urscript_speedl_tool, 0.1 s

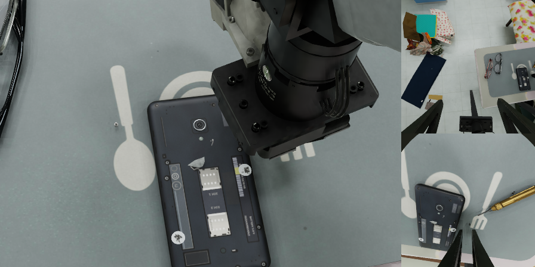R 104 650 315, -1 100 3, 90 0 43, 18. L -320 374 260, -3 88 47, 100 -1 7, 92. Camera 682, 6 90 44, 100 -7 0

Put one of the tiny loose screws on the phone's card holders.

speedl(in_tool([0.002, 0.003, 0.000, 0.00, 0.00, 0.00]), a=5) # right
rq_move(208) # right
speedl(in_tool([0.000, 0.000, 0.000, 0.00, 0.00, 0.00]), a=5) # left
rq_move(0) # left
